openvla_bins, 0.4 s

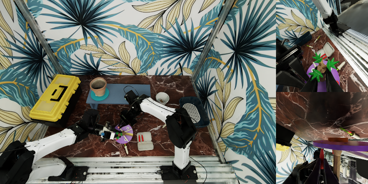R -105 203 801, -65 69 32, 67 72 -19, 9. L -105 235 749, 93 29 23, -25 95 -18, 15. Camera 882, 2 -62 -78

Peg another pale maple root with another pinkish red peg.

127 129 131 128 128 128 0 128 128 128 127 128 128 0
